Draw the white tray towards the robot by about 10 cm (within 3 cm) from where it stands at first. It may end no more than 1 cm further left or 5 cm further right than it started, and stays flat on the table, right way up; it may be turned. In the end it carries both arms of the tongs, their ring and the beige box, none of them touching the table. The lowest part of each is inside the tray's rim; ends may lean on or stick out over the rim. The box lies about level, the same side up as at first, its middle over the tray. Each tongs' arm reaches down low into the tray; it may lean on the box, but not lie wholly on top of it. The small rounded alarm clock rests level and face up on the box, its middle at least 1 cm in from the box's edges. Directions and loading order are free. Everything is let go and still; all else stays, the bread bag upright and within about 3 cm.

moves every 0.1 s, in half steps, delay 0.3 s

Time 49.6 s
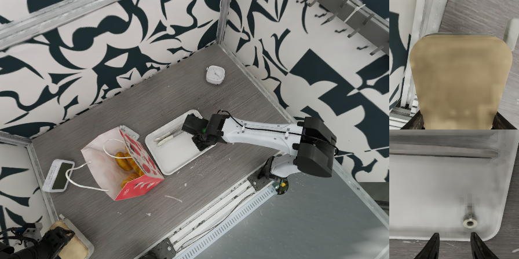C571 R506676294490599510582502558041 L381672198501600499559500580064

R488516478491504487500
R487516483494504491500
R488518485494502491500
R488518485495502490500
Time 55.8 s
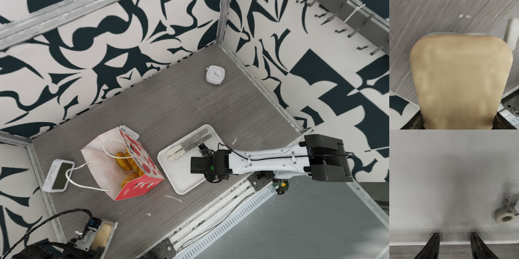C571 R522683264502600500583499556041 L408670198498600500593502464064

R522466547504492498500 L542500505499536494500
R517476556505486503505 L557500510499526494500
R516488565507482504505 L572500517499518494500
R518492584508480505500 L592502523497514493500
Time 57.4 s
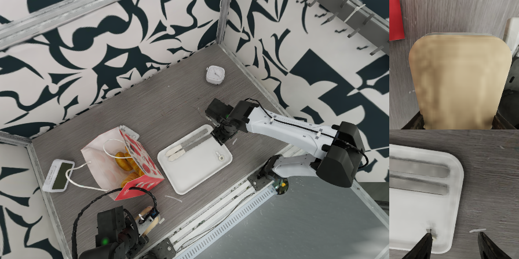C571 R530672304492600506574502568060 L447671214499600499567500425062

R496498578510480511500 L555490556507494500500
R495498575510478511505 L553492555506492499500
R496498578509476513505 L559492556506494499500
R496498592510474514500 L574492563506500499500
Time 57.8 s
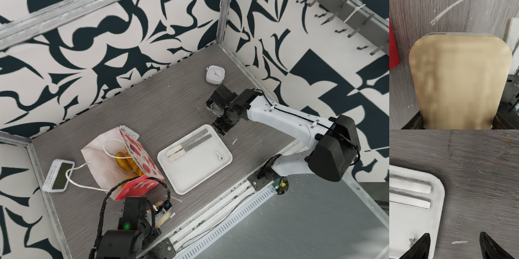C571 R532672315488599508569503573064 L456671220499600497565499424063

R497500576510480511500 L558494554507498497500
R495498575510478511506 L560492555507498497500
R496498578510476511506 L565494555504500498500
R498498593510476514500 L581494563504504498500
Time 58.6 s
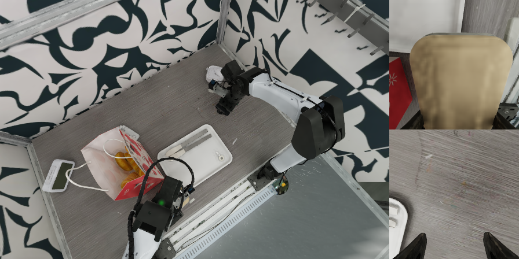C571 R535672339480597510557503582074 L475671234498600498560500420064

R504502571508482510500 L560498547
R503502566506480509505 L555498551501502498500
R502502568505478510505 L555496559501504498500
R503500585506478513500 L567496571501506498500
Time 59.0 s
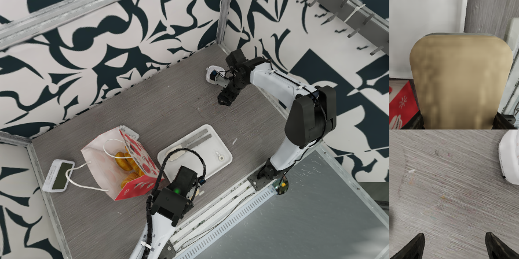C571 R536672352475596513551502586078 L484671242498600499557500418064

R507504564504482509500 L552498549500506500500
R508506559504482509505 L543498548
R502504556504480509505 L534498550
R503504563504480509500 L535498560
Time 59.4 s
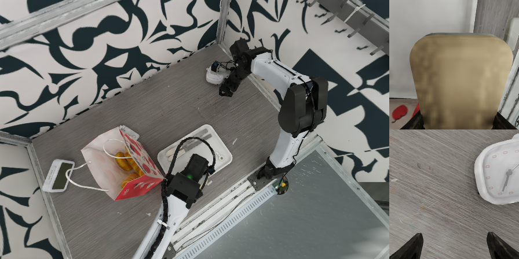C571 R537671365470594514545501589083 L492671253499600501555501416064

R507506552502484508500 L528502549
R507508538500486507500 L516502538
R503508528497486508500 L507502530
R500506526497488508500 L505500529
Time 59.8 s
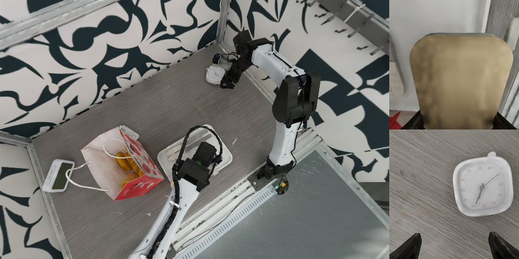C571 R538671375466593515538499592087 L498670262500600501555501416064

R501508524498490506500 L502502527
R502510515498492506500 L501502522
R501510513498492506500 L500502519
R501508513498494506500 L499504516
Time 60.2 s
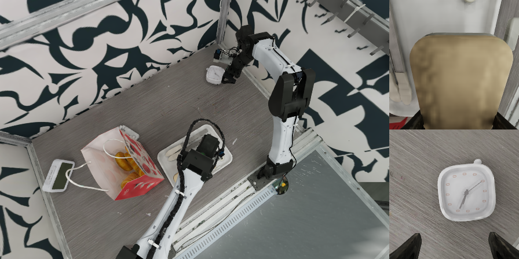C571 R539671380464592514534499594087 L499670267499600501555501416064

R501508517498494506500 L500504519
R501508517498494506500 L500504519
R501510510497494505500 L500504514
R501512503497496505500 L499504509
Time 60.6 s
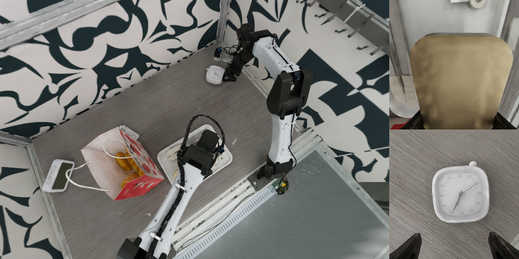C571 R539671383462592514532499595087 L499670269499600501554501416064

R501512498495496504500 L500504504
R500510500 L500504504
R500510500 L501502506
R500510500 L501504506
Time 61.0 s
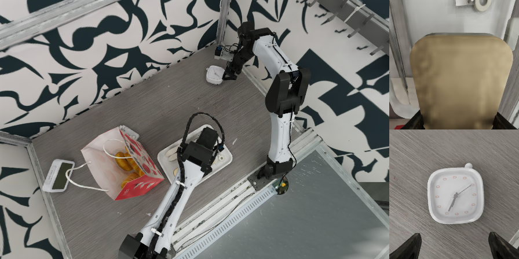C571 R539671384462591513530499595087 L499670270499600500554501416064

R500510500 L501504506
R499510502 L501504506
R499510502 L502504504
R499510502 L502504504
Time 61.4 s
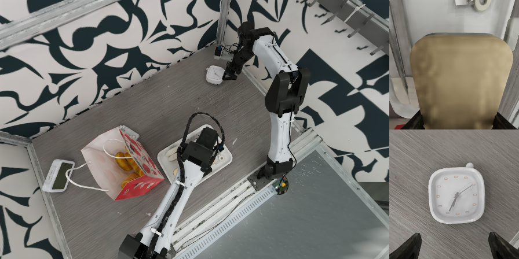C571 R539671384462592512530500595087 L499670271499600500554501416064

R499510502 L501504506
R499510502 L501504506
R499510502 L501504506
R501510503 L501504506
R499510502 L501504506
R501510503 L501504503
R499508502
R499508502
R499508502
R499508502
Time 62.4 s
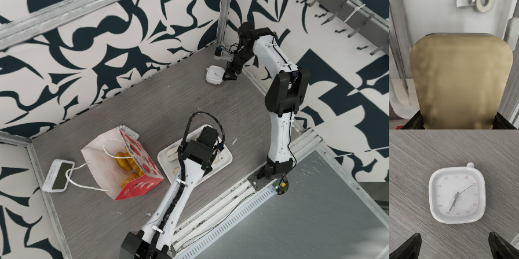C571 R539671384461591512530500595087 L499671271499600500554500416064

R499508502
R499508502
R501508503
R501506503
R501502503
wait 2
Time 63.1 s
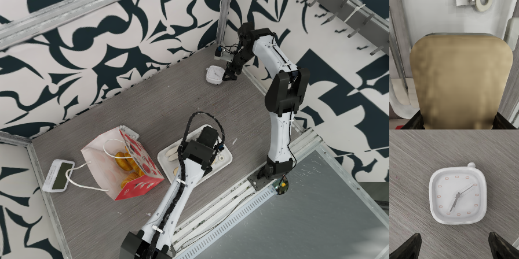C571 R539672384460591511529501596087 L499670271499600499554500416064

hold
R498510503 L497510498500502500490
R498520503 L494520494
R495542504503498499500 L490544489
R494564501 L486562484
R485562505500496500500 L492560490
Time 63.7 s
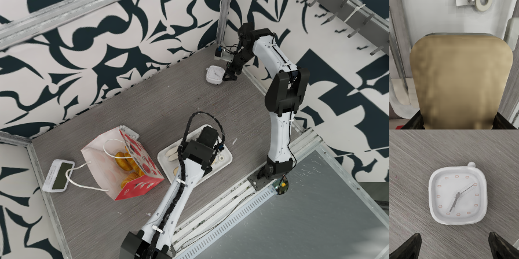C571 R539672384460591512529501596087 L499671271498600499554500416063

R476550511 L499548502508500495490
R467532515 L506528513511500493490
R460518515 L506524513510500495490
R458502514506498502500 L502522504505500496520
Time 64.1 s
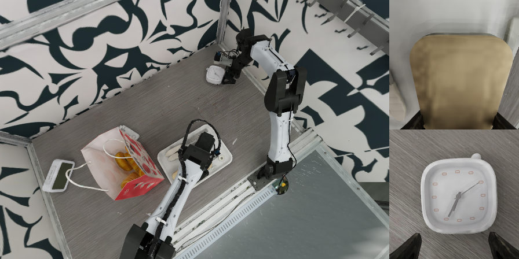C571 R539681384460591510529502596087 L496681267496600495553498415063

R463494514 L500520500501500498520
R476494508504502500493 L498516496500500500514
R484496506503502499493 L499512497
R489500502501502498486 L499512497
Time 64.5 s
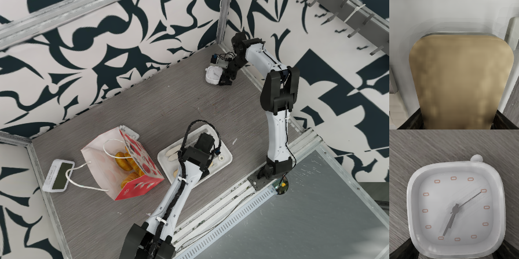C571 R535684386460591510527501596087 L497683269498600499553500415081

R491500504501502498493 L499512494
R491500504501502498493 L499502494
R491500504501502498493 L499494494
R493490500 L499466494
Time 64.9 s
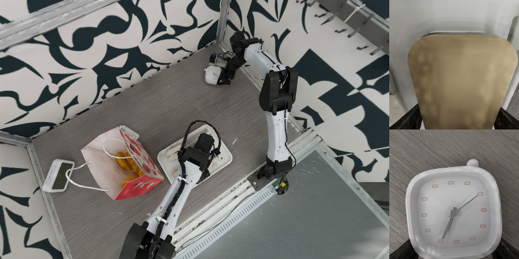C571 R534684386459591511527501596086 L497683269499600500553500415081

R496478500 L499438494
R501452498 L498412485
R507428497 L496400469
R507432497 L490410437498506499500
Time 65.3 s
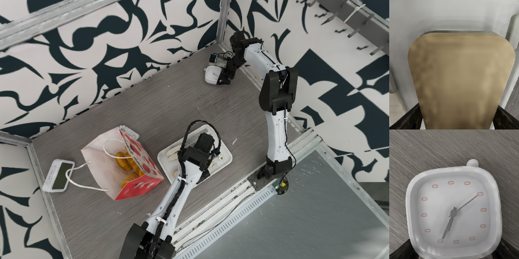C571 R534684386459591510527501596086 L498680270498600499553500415081

R505444492 L490420418501510498500
R506462490 L494442420501510498500
R505470492 L486464413497514501500
R505474496 L478478415497514501500
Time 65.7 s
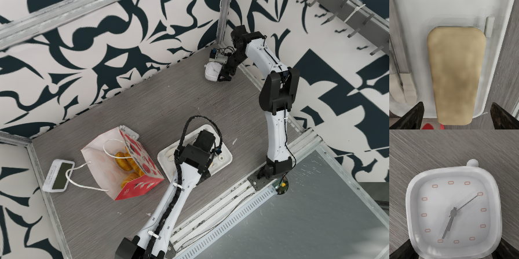C571 R534676387459591511527501596086 L496668266499600500553501415081

R504476500 L469484414497514501500
R503476502 L460480418501510498500
R502474504 L453478425504506498500
R502474504 L444484427
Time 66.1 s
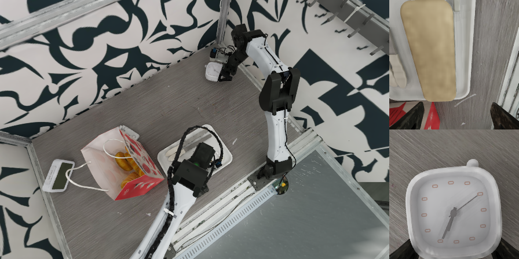C571 R534676385460591509527503596086 L493664253498600498548499412081

R502474504 L438488433501500498500
R502476504 L431492437501496498500
R502476504 L428494438500494500500
R502476504 L428496438
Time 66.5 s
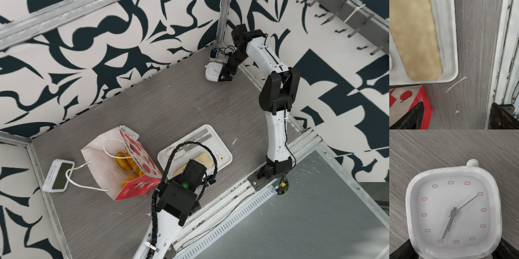C571 R534676385460591509527503596086 L485661242499600500545500411081

R502476504 L428498438498496499500
R502476504 L426500437498496499500
R502476504 L429500436497496501500
R502476504 L437502439
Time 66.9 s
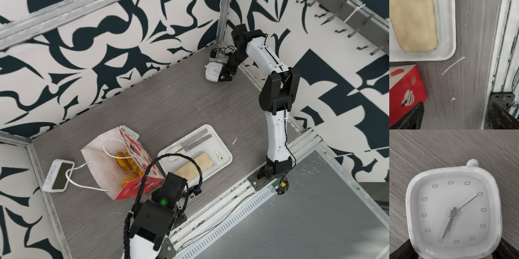C571 R534676385460591509527503596086 L473659234499600501550501413081

R502476504 L446504447497502501500
R502476504 L460506455
R502478504 L469506464496502500500
R502476504 L475506468
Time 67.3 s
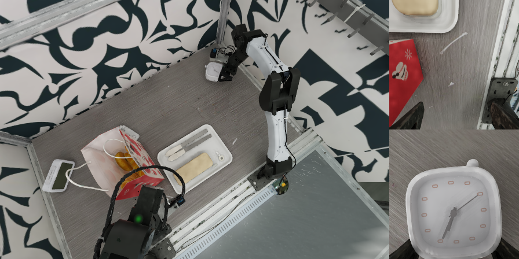C571 R534676385460591509527503596086 L462658226499600502554502416081

R502476504 L477508469
R501478503 L482508469
R501478503 L485508472
R501478503 L489508476
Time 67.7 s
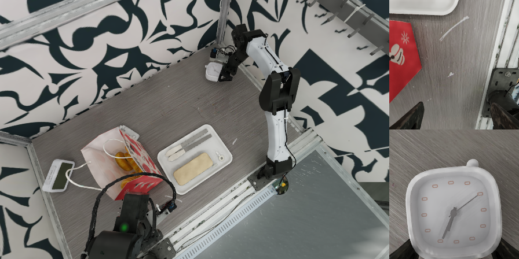C571 R534675385460591509527503596086 L457657223499600501555501416081

R501478503 L491510477497502498500
R501478503 L489510476
R501478503 L491510477498500499500
R501478503 L496508481
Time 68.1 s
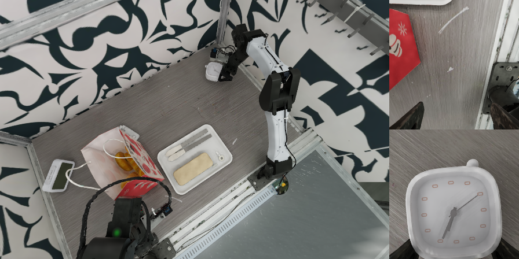C571 R534675385460591509527503596086 L454657221499600501554501416081

R501478503 L501508484
R501478503 L501510487
R501478503 L503510488
R501478503 L502510489
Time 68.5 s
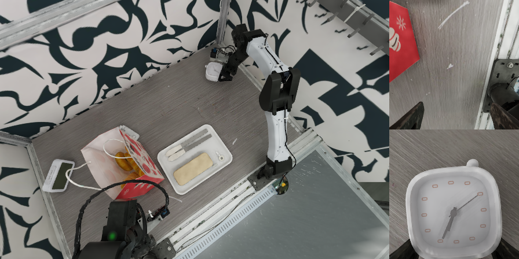C571 R534675385460591509527503596086 L452657220499600501555502416081

R501478503 L502510489
R501478503 L502510489
R501482503 L502510489
R499486502 L502510489
R499490502 L502508489
